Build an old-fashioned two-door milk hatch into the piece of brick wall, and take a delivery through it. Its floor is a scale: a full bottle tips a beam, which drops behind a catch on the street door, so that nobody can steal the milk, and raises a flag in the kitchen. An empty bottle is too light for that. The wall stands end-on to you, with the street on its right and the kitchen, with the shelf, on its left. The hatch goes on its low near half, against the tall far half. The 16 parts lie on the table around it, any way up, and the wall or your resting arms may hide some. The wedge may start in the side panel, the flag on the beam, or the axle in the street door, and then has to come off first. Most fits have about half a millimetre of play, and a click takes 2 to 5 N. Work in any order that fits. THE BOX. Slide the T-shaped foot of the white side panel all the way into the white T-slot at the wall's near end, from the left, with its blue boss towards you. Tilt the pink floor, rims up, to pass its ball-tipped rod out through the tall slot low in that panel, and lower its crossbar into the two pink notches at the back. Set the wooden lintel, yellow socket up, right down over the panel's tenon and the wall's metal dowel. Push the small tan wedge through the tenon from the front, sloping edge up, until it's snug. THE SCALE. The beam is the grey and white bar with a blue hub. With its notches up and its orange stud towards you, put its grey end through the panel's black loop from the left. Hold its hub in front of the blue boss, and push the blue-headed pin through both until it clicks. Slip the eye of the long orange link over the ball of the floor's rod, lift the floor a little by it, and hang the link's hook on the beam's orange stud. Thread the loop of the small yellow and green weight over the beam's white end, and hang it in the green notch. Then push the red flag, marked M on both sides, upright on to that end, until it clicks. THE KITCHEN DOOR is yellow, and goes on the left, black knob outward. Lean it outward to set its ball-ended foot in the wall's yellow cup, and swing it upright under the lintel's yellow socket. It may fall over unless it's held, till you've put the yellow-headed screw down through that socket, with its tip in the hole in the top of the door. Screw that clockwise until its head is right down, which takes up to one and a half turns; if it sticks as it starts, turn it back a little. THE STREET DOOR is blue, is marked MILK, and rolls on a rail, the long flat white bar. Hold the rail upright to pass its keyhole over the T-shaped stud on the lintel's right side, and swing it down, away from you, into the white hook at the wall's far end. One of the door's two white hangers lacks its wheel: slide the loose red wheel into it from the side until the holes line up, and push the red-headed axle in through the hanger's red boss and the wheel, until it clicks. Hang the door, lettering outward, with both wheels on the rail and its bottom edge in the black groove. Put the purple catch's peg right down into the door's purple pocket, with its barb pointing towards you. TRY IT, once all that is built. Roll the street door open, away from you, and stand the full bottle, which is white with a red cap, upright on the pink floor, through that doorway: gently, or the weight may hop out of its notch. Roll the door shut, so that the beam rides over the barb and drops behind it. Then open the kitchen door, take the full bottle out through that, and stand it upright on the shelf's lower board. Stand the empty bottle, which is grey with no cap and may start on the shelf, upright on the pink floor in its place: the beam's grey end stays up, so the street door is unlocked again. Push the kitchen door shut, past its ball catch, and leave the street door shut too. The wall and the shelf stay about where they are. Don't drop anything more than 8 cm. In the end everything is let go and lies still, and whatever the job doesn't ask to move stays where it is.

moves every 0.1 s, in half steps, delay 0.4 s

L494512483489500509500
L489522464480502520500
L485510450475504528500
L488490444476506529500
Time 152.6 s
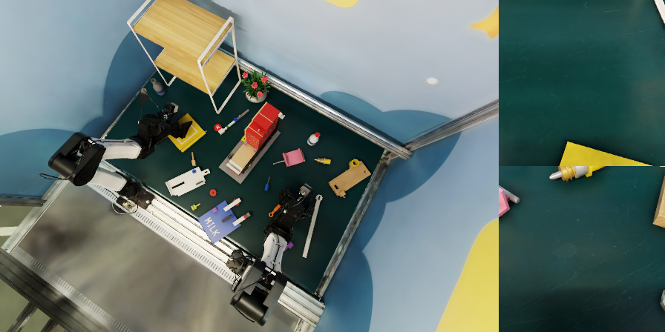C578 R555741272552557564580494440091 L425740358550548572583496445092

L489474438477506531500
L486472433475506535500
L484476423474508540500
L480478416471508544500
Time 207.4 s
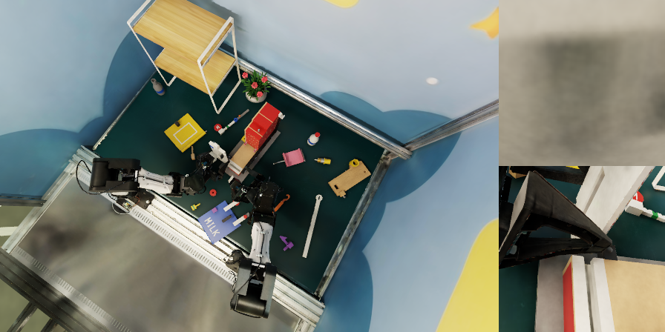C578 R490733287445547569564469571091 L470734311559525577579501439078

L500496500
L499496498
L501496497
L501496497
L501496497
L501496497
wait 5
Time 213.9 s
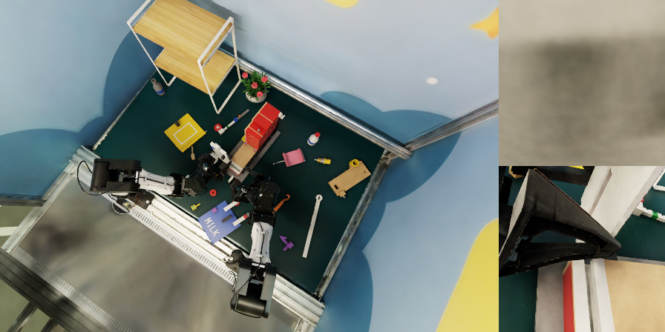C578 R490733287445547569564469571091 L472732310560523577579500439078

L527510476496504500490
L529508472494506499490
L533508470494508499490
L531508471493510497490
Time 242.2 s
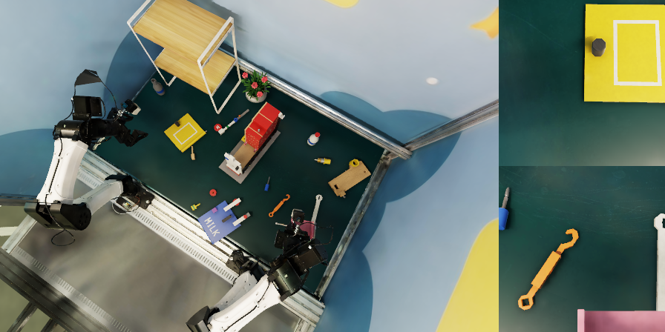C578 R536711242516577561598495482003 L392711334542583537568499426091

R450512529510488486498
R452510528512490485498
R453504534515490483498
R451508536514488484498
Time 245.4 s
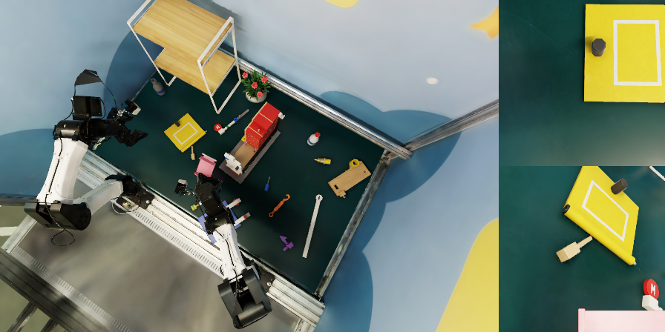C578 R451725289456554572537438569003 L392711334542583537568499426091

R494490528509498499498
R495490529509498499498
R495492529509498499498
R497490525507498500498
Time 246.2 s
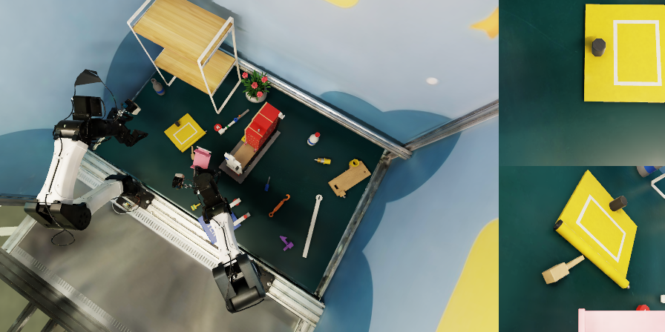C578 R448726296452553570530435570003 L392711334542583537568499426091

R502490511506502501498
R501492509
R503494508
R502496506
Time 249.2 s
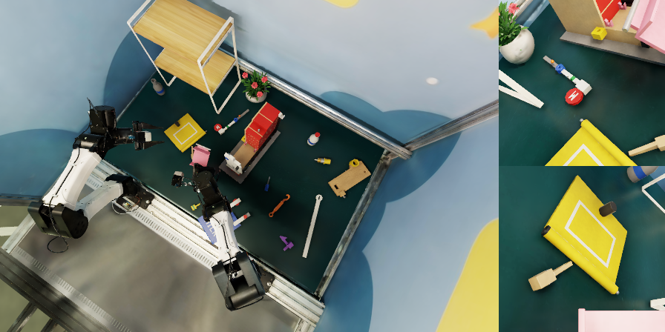C578 R448724298452551571530433568003 L419706324590540516499540408047

L526498470520532483493
L524500471514530484493
L523504469512530485500
L517502475507524489500
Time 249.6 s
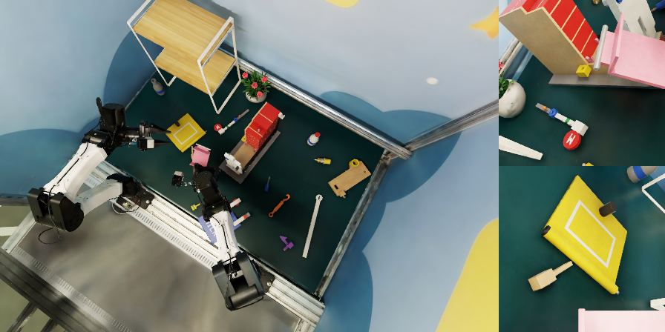C578 R448724298452551571530433568003 L426705321595531500483553417037

L514498477507520489494
L515496479505520490494
L519494478505522490500
L520494480505522490500
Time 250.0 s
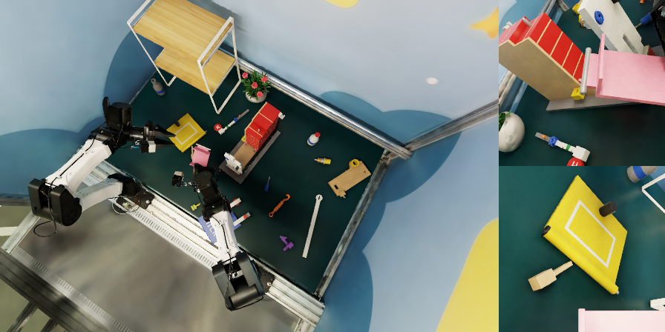C578 R448724298452551571530433568003 L430706318596526491476561424031

L517492482505520490500
L509492485504514491500
L505492485502510492500
L501492487500508493500
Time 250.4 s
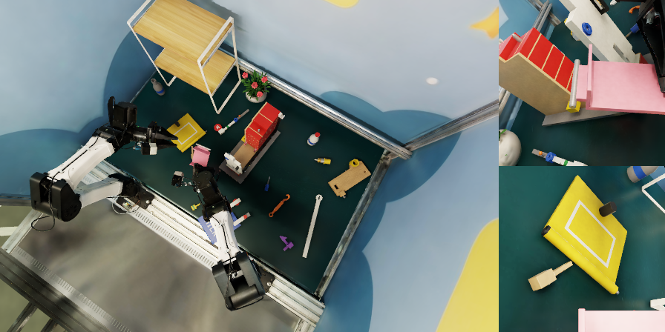C578 R448724298452551571530433568003 L432707317596525484472563428026

L501492487498508494500
L501492487497506495500
L501492487497506495500
L501496487495506496500
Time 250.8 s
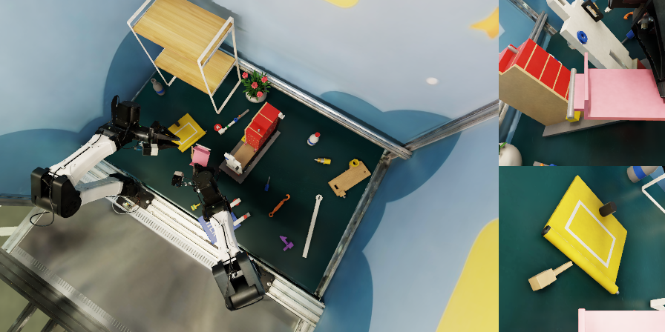C578 R448724298452551571530433568003 L434707316595523480470566431026

L501498490496504498500
L498500494
hold
hold
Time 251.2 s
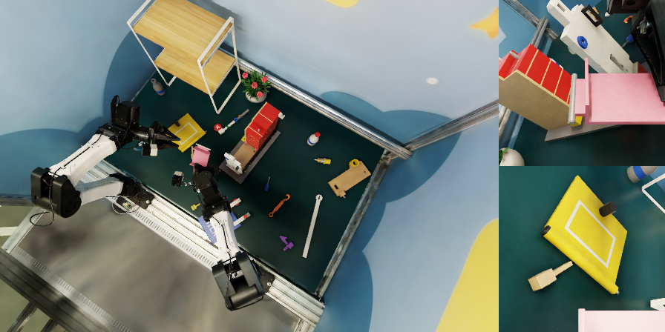C578 R448724298452551571530433568003 L434706315595522479470567432026

hold
hold
hold
hold
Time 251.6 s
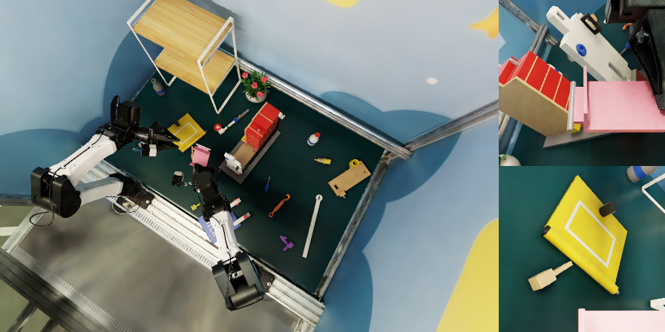C578 R448724298452551571530433568003 L434705314595521477469567432026

L513498509502496499500
L523496518503492498500
L539498513504490500500
L546500509504488500500
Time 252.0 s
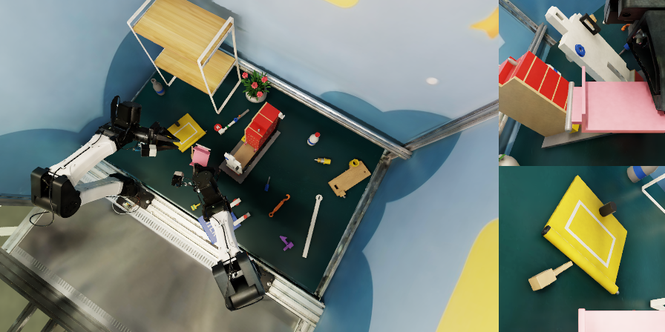C578 R448724298452551571530433568003 L434705314595521477469566432026

L552502503504488500500
L550500504504486500500
L539498509504486500500
L531502511503488498500
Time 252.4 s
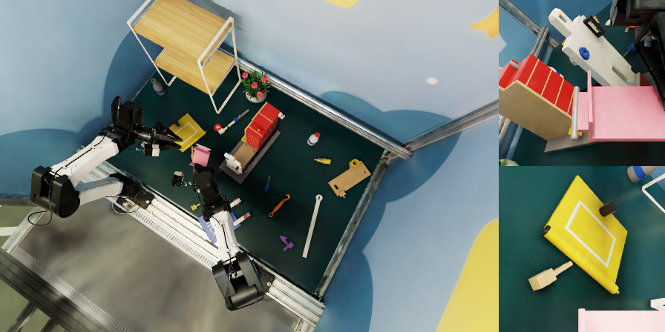C578 R448724298452551571530433568003 L438705314595520476469567432026

L525508510502490499500
L524514504498492501500
L518512503499492503500
L517510504501492502500
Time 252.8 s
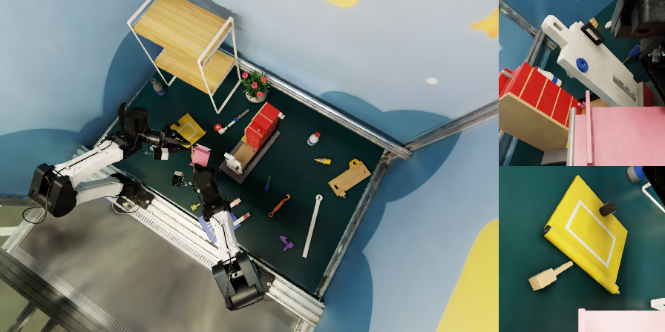C578 R448724298452551571530433568003 L445706312595520477469568433026

L515510505501494502500
L515514502
L517514501
L512510504500494500500
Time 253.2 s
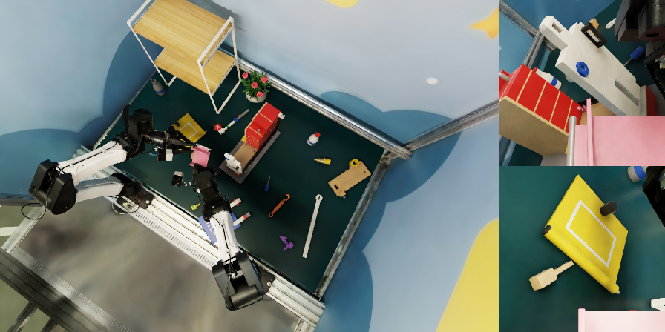C578 R448724298452551571530433568003 L448707311595520477469567433026

L507508507500492500500
L504506510500492500500
L503506508501492502500
L503504508501492502500
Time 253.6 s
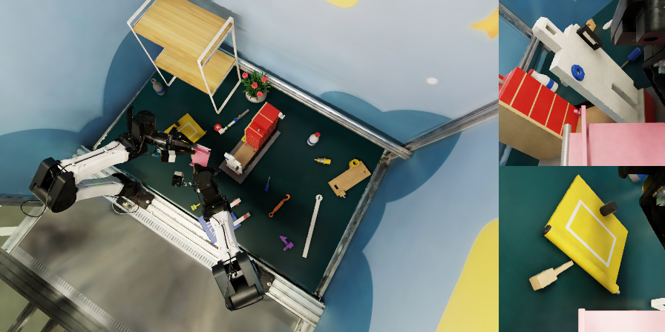C578 R448724298452551571530433568003 L450708309595521476468567433026

L503504508501494502500
L502504506
L500502504
hold
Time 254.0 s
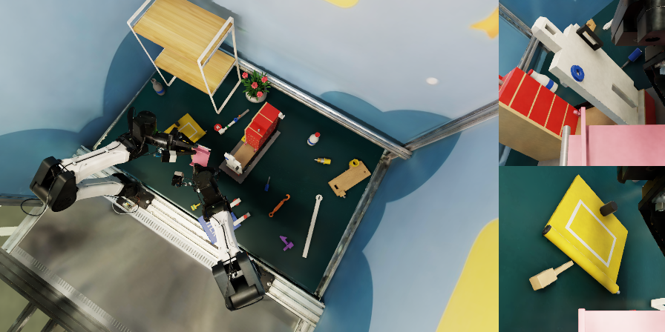C578 R448724298452551571530433568003 L450708310595521476468566432026

hold
hold
hold
L499500498499500498474
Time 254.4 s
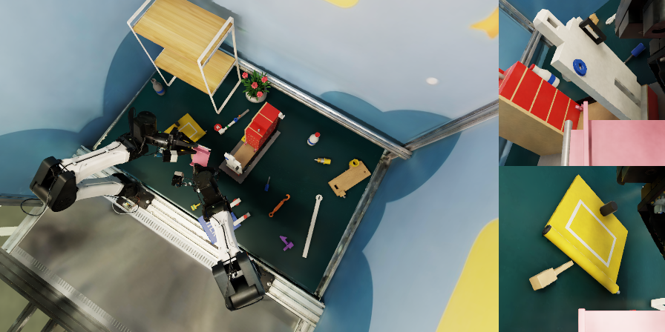C578 R448724298452551571530433568003 L451709311595522478469566432026

L499500498499500498474
L500500500500500500490
hold
hold
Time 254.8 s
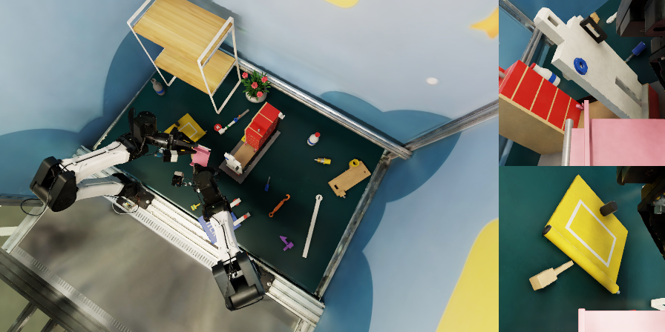C578 R448724298452551571530433568003 L451709311595522479470567432018

hold
R500502500498500501514
R500502500498500501514
R500502500500500500511
hold
L501496502
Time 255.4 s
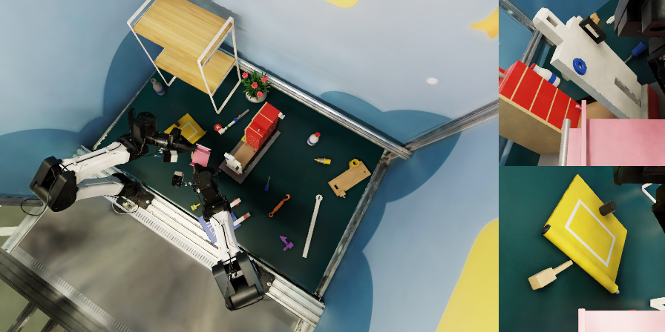C578 R448724298452551572530433568004 L451709310595521479470567432002

L501494502
L501494502
L501494502
L501496502
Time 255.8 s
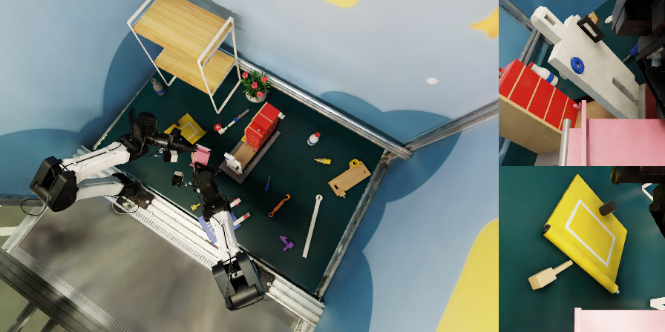C578 R448724298452551572530433568015 L450709310595522478469566431002

hold
hold
hold
R509488487
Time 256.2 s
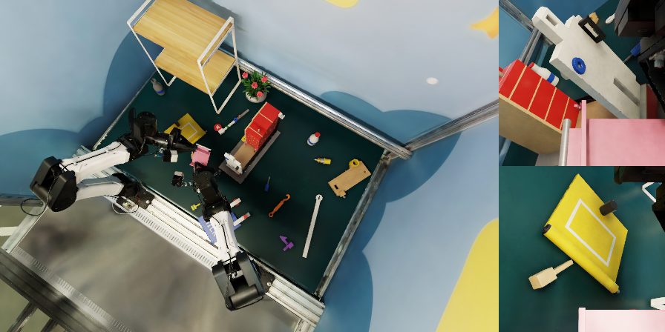C578 R448724298452551572530433568015 L451709310595522479469566431003

R520478471
R531460452
R539444442
R528458458
R513482475
R501508487494496499500
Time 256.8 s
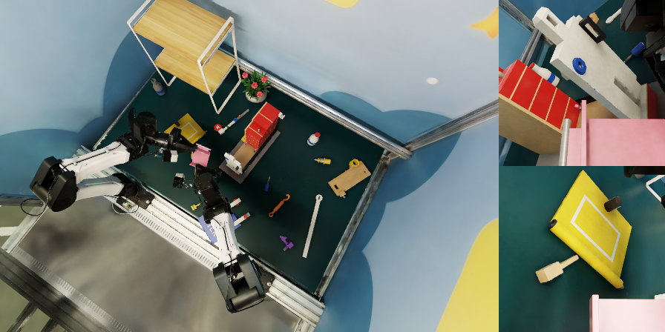C578 R450724295453552571530433568015 L451709311595522479469566431003

R501514490492496498500
R499510491494496499500
R498506494
R498502497
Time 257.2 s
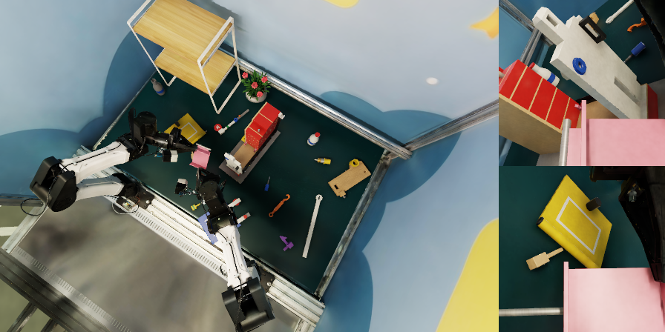C578 R454716290453548574532431565015 L451709311595522479470566432003

hold
hold
hold
R498496501
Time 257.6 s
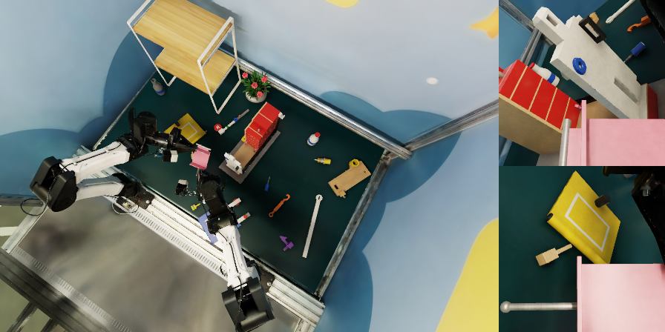C578 R454718289453551572531433567015 L451709311595522479470566432003

R499496503
R499496503
R499496503
R499496503
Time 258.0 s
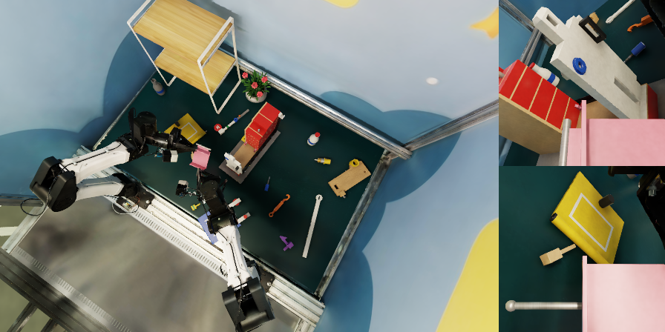C578 R454718289452551571530433568015 L451709311595522479470566432003

R499496503
R499496503
R499496503
R501496502
R501496502
R499496503
R498496501
R498496501
R498496501
R498496501
R511498484490492506500 L522494517512510492498
R524502463477482512500 L548488534524520485498
R522502464479482511500 L543492530522520486498
R525496458478480514500 L547496529522522486498
R526496455478478514500 L549498526519526485498
R539496449475476516500 L564500538521530484498
R528496458480482513500 L546506523515524490498
R532492456479482516500 L542506521514522491498
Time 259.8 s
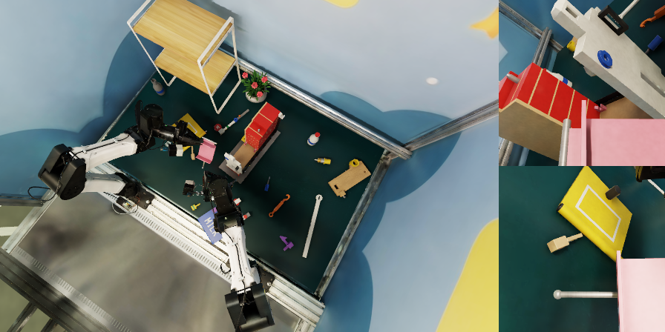C578 R459718287448554566531440573015 L457707317595519476470573439003

R542490454477482519500 L544502524514522491498
R560484453475482523500 L557506537512522492498
R569482459476484522500 L559516522505516497498
R560486460476482522500 L556520498498510501498
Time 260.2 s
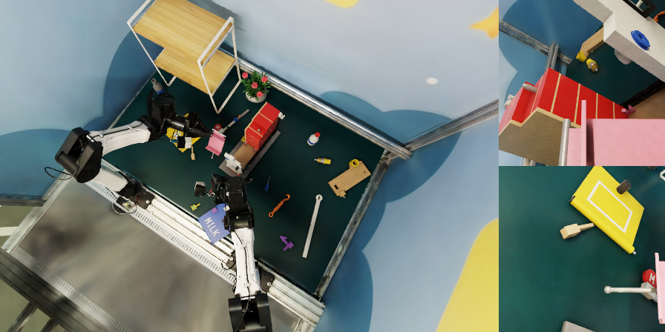C578 R467717284443556560532448579015 L465706324594516469469581449003

R543498463477484519500 L546520483495506503498
R543510470477486519500 L548516474495502503498
R547514477477486519500 L552514474493498504498
R554520496480488517500 L552520467490498506498
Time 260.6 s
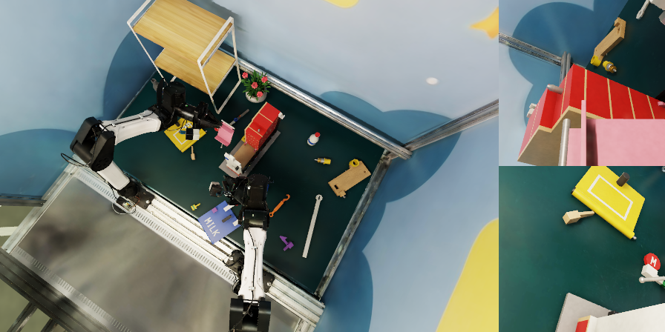C578 R479713282436555554534457584015 L475704331592514464472588462003

R556524510482490516500 L555522463488500508498
R529524501485490514500 L539524475488498508498
R523528509489492512500 L536524482488498510498
R522532519491494513500 L533524484486498511498
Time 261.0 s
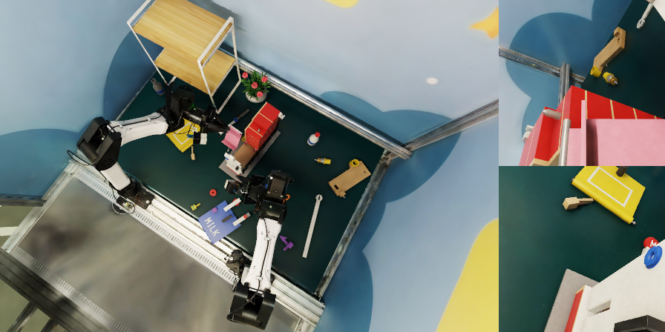C578 R489712281432555549534464587015 L481703327591513461472589464003

R531540537491496513500 L538526481486500511498
R522536527491498513500 L529530482486500511498
R520538528492498510500 L518530491488500510498
R519536533493498511500 L509528499489498509498
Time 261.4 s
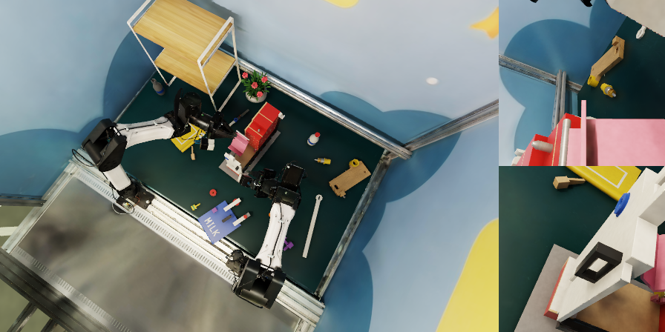C578 R500715287431555546533468589015 L489703321591513460470588462003

R525540543493498511500 L507524503491498508498
R515538528490500511500 L506522501491498508498
R509534518492500510500 L506524501493498507498
R506526513492498510500 L503522501493498507498
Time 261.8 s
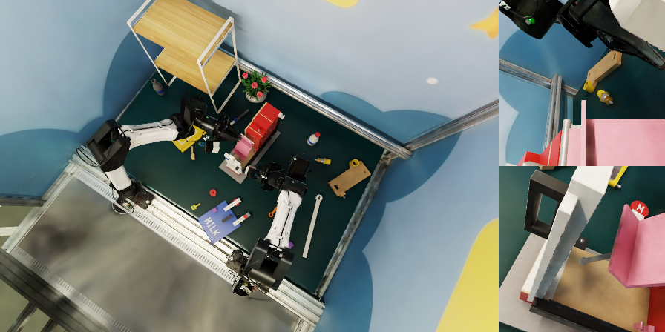C578 R505721294430556545533469589015 L492704318590514458468586460003

R509526518492498510500 L502516499496500505498
R508530512490498511500 L501508497
R502528503490500511500 L500504496
R499524498490500511500 L500502496
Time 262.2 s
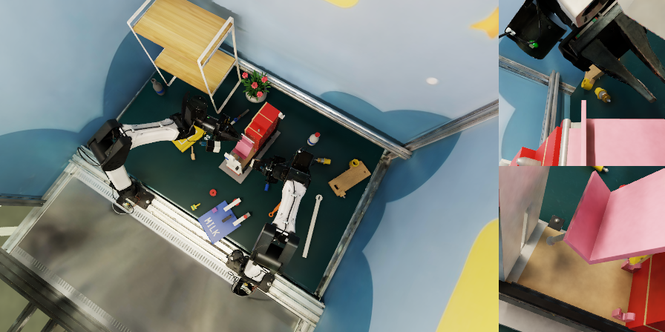C578 R510726301430555545534470589015 L493706319590515459467585458003

R499520498490500511500
R500520500490500511500
R500522500490500511500
R499524498489500512500
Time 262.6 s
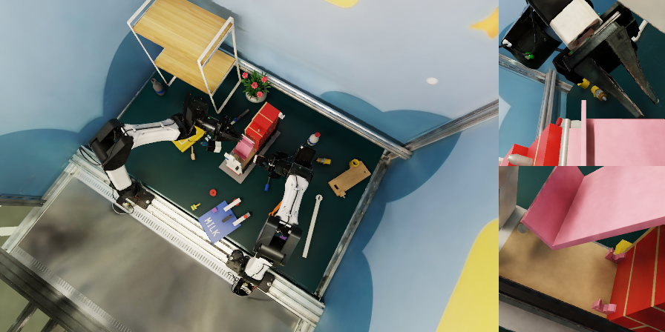C578 R512728305430555545533469589015 L493707319590515459467584457003

R496520493490500511500
R494518490490498511500
R491514486490498511500
R491514486490498511500
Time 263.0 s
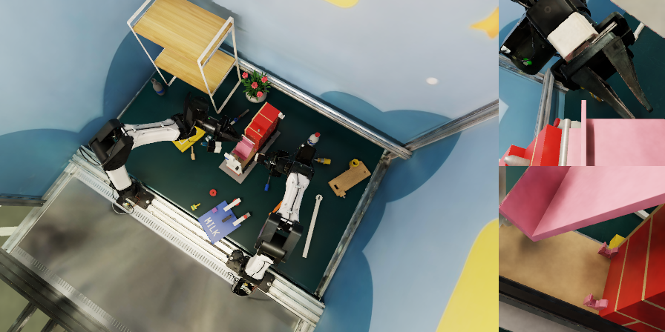C578 R514729307430555546533469589015 L493707319590515459466584457003

R490514485489500512500
R489516483489500512500
R490514485490500511500
R492510488492500510500
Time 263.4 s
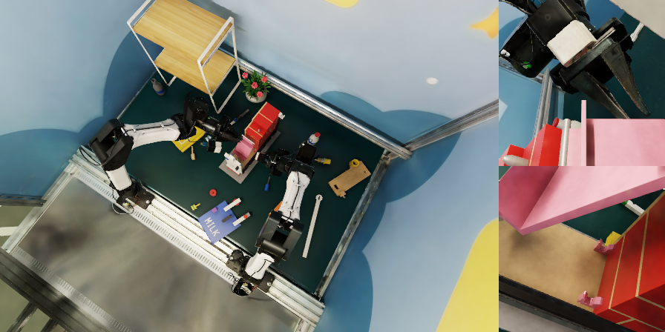C578 R514730309430555546533468589015 L493707319590516459466583457003

R494508490494500506500
R496506493
R497504495
R498504497
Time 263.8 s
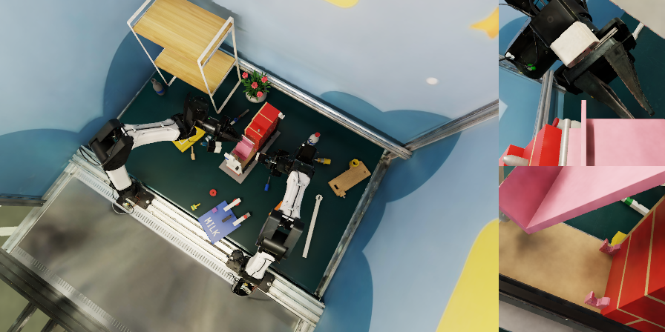C578 R514731308429554544534472590015 L493707319590516459466583457003

R499502498
R500500500
hold
hold
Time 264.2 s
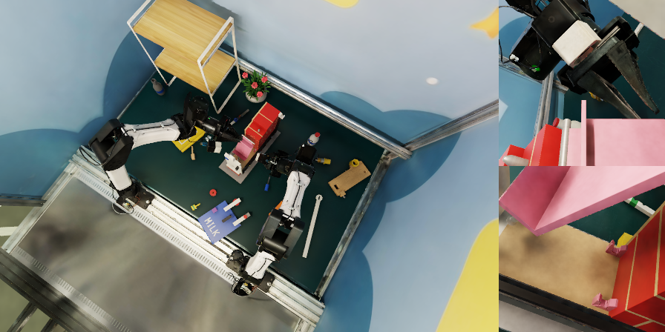C578 R513732307428554543534474590015 L493707319590516459466583457003

L499504503492500505498
L502510506485498510498
L501516509479498516498
L501514509479498516498
L504518510477498517498
L505522508474500519498
L505522508477500517498
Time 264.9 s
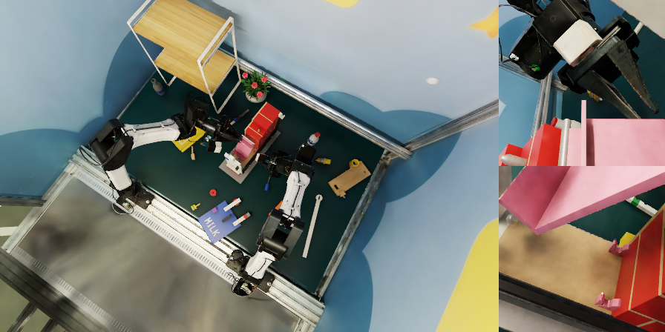C578 R513732307427554543535474590015 L493708319590516459465582455003

L504522510476500518498
L502522506474500519498
L502520506474500519498
L502520506474500519498
